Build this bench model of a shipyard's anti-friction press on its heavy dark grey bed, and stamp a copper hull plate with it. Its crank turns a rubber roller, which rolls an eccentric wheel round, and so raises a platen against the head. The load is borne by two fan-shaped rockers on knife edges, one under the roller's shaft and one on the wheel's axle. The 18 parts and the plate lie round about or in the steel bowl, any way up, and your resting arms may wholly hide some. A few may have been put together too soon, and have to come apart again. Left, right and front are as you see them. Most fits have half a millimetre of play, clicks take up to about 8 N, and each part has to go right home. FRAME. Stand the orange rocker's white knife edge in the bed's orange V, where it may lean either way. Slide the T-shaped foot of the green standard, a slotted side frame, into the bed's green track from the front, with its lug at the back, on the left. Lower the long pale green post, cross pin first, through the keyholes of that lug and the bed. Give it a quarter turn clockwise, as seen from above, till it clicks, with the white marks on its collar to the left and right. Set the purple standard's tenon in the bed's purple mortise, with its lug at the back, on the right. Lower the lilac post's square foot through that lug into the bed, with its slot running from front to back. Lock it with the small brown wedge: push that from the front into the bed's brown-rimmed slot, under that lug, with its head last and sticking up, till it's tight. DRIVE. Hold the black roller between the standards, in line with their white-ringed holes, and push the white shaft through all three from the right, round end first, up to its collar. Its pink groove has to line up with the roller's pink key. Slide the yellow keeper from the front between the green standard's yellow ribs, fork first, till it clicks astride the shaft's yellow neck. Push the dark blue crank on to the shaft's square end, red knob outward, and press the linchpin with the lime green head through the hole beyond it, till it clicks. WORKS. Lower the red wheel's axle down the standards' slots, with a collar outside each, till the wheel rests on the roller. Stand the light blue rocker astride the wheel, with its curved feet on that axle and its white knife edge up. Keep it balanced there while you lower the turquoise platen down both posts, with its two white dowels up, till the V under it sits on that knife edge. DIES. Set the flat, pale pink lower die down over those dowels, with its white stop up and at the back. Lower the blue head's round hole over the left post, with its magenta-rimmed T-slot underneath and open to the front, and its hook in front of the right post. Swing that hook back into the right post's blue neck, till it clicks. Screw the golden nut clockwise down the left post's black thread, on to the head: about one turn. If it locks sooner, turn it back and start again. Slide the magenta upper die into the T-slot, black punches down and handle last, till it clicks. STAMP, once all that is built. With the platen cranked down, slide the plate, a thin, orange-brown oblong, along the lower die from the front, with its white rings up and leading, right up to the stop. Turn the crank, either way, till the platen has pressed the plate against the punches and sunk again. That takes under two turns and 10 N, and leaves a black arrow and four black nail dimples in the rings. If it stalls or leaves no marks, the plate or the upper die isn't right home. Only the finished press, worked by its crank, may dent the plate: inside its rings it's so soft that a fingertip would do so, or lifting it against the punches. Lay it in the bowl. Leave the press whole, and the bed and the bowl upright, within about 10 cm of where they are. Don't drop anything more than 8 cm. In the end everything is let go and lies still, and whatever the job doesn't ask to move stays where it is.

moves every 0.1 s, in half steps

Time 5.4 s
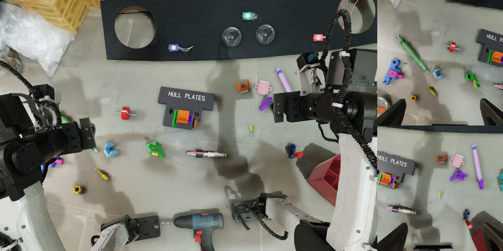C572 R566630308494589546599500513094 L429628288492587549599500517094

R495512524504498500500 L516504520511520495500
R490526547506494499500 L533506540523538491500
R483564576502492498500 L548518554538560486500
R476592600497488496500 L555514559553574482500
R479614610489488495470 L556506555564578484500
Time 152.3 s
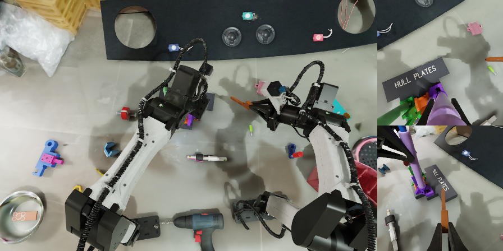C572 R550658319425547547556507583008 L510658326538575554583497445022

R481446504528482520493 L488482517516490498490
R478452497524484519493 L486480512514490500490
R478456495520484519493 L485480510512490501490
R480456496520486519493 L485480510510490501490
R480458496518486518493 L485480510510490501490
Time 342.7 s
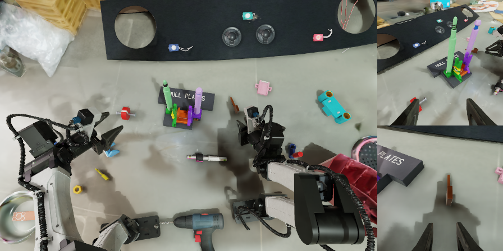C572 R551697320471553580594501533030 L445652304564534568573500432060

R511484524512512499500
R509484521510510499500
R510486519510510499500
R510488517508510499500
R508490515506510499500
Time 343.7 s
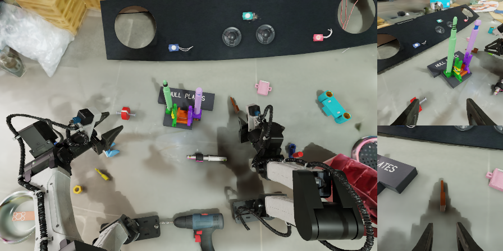C572 R553695323476549584596499528030 L445652304564534568573500432060

R500498504
R500498502
R500498502
R500498502
R500498502
R498498502
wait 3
R496498514504500500500
R495498526506502503500
R492506531506502503500
R490510533
R491508527504502502500
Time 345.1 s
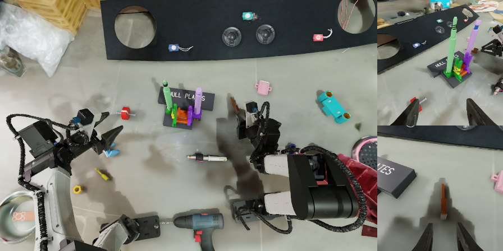C572 R551698327475549583596500529030 L445652304564534568573500432060

R493506523
R497500522
R498504520
R498508520
R496508520
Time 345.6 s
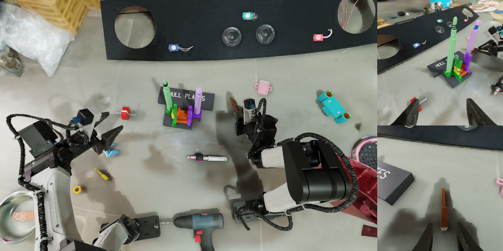C572 R550699331475548584596500529030 L445652304564534568573500431060

R496510518500502500500
R496510514
R497508508
R500506502
hold
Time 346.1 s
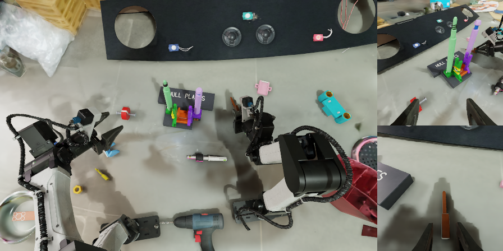C572 R549701333474548584596499530030 L445652304564534568573500431060

hold
hold
hold
R502504500
R500504498
R500504498
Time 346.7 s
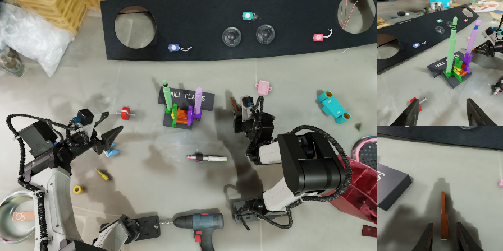C572 R549701333475548584596499528030 L445652304564534568573500431060

hold
hold
hold
R500502498498500500470
R500502498498500500470
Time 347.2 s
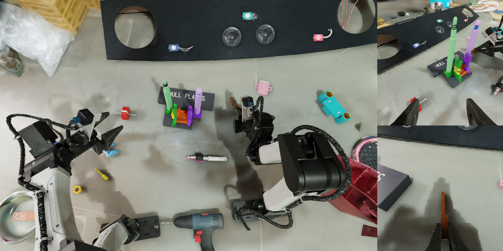C572 R549701333476548584596499528009 L445652304564534568573500431060

R500502498498500500490
R500502498498500500493
R500502498498500500493
R498502498498500500493
R501502494494500499493
R501502492492500499493
R501500488490500499493
R502498486488500499493
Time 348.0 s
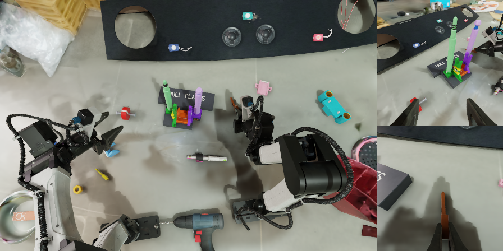C572 R549701333476549583596500528008 L445652304564534568573500431060

R501478488488500499493
R501460490490500499493
R500440502500500500493
R499432510508500501493
R499460508
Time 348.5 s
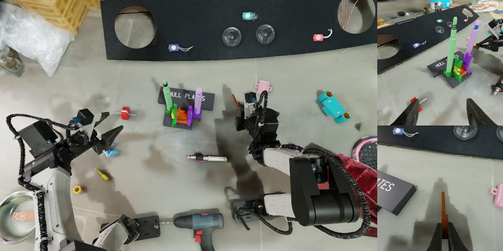C572 R550691333476549584596500528008 L445652304564534568573500431060

R500482502
R500492500
R500490502
R500486504
R500486504
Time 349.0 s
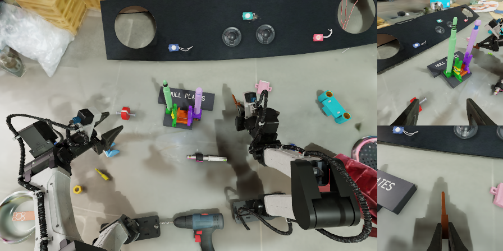C572 R550692332476550583596500528008 L445652304564534568573500431060

R499484506
R499486506
R500490504
hold
hold
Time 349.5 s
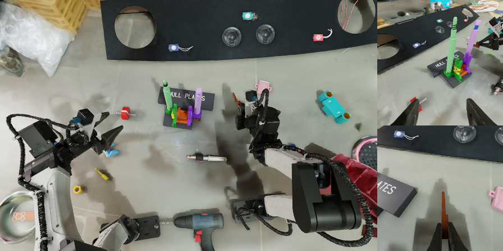C572 R549690333476549584596500528008 L445652304564534568573500431060

hold
hold
R508518471479514504493
R517536442459528505493
R500524403447544506493
R483518375441558503493
